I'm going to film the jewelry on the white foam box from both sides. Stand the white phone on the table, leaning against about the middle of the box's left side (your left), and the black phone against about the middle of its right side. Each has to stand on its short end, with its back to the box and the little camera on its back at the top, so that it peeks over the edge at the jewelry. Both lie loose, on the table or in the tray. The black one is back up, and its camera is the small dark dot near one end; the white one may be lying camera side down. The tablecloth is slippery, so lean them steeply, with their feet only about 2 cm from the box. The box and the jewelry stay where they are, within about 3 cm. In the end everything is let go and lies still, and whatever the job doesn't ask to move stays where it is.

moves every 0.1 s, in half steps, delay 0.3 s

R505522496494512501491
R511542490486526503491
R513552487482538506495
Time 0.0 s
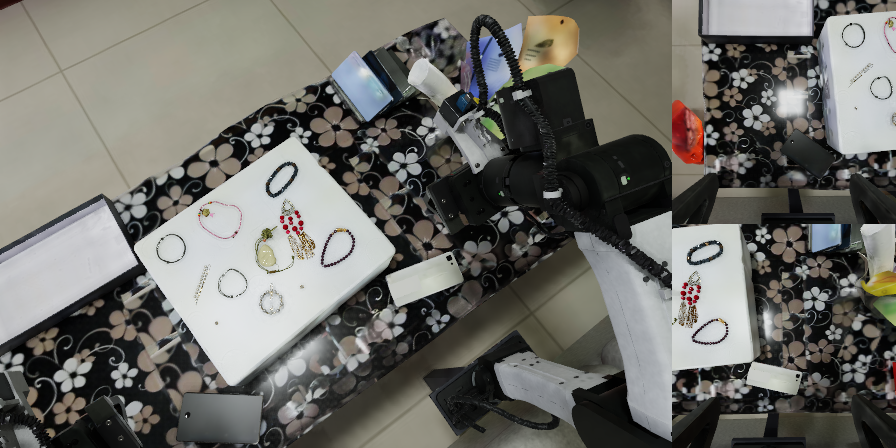C570 R542638310474588539583500556094 L429637233474588540583500555094

R514538490486546508500
R514528492488550509500
R513526494488554509500
R514530492485554509500
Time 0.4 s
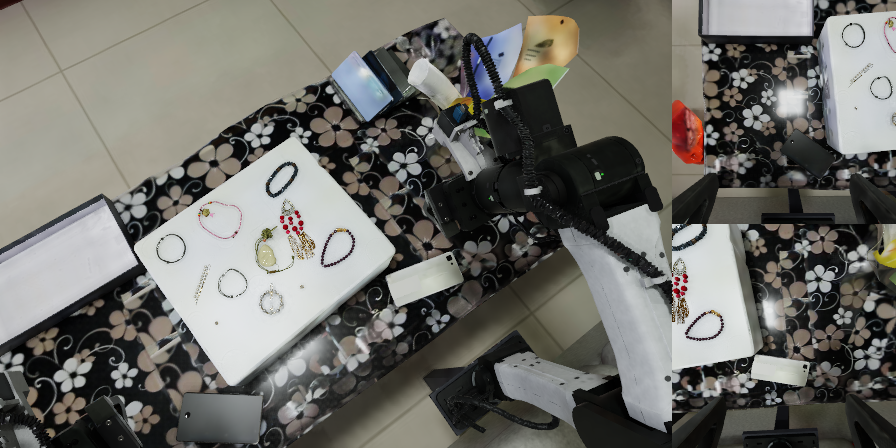C570 R543647309478592531588505547086 L429637233474588540583500555094

R515534491483554508500
R516538489483554508500
R518540490483554508500
R520542491481556507500
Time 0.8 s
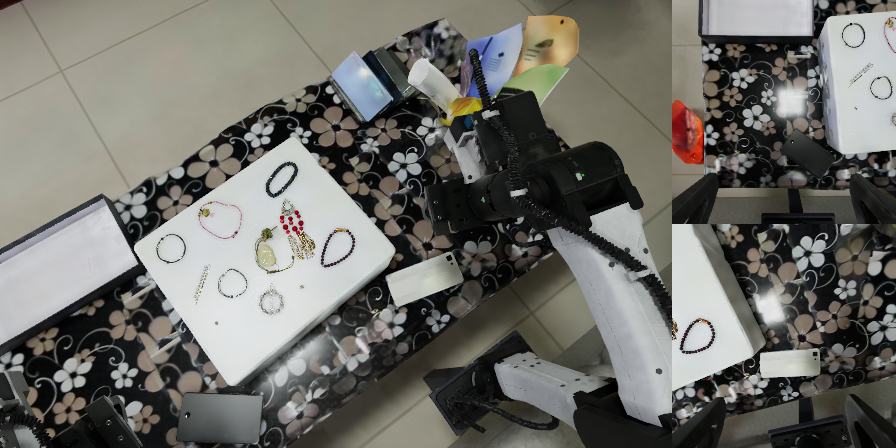C570 R545653307482595526596512524086 L429637233474588540583500555094

R521542492482556510500
R522546490482556510500
R519550488479556511500
R516550486478554512500
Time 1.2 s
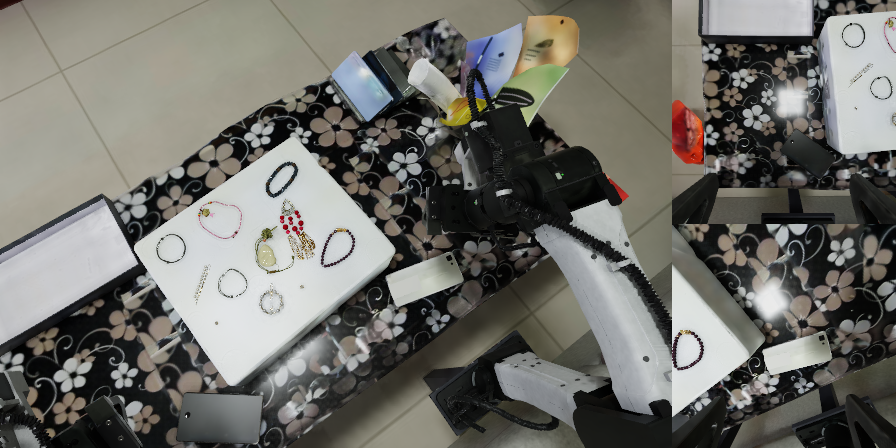C570 R547661305485597519599515499086 L429637233474588540583500555094

R513550487480554513500
R510550487479554515500
R508550486477554514500
R506548487477554514500
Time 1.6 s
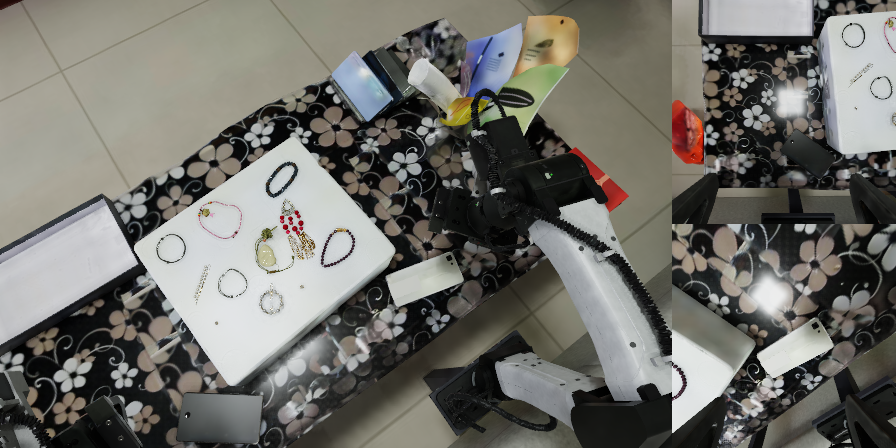C570 R551670303488599512595515471086 L429637233474588540583500555094

R506550487475552513500
R504550486474552512500
R504548486474554512500
R504546486474554512500
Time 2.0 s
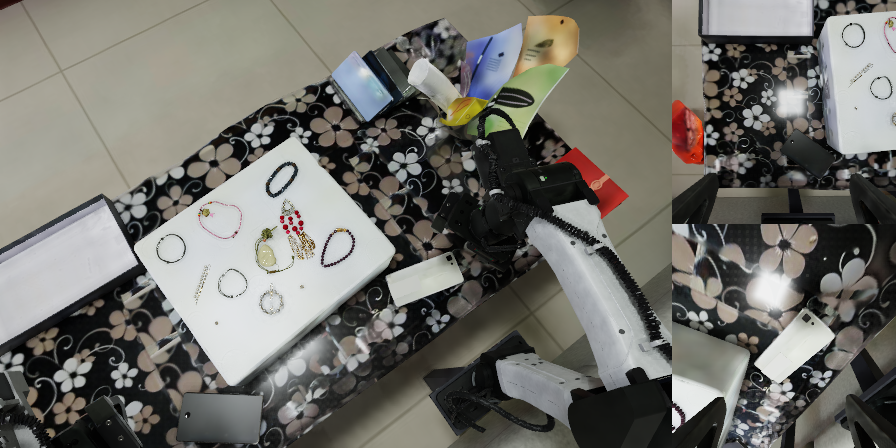C570 R554678301486599505584515447086 L429637233474588540583500555094

R504546486472554511500
R502546485471552513500
R501542484473548514500
R498532485478540512500
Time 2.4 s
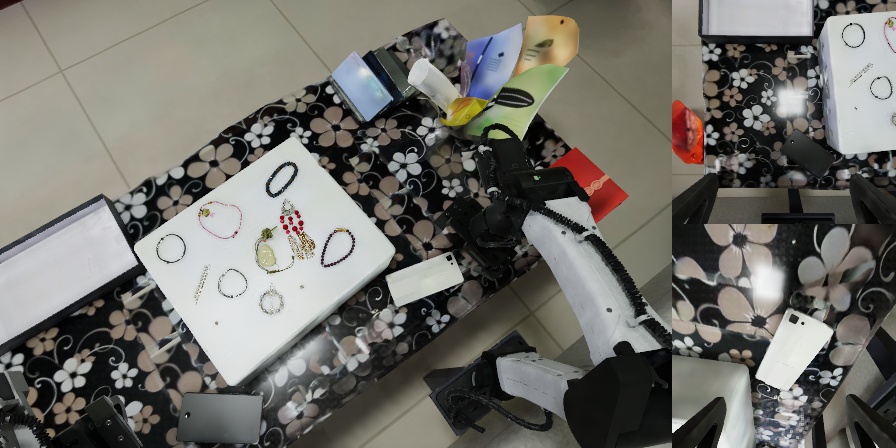C570 R556686300483599498567510427086 L429637233474588540583500555094

R497526486482530510500
R494522487485524509500
R495522485486520508500
R496520483486518508500
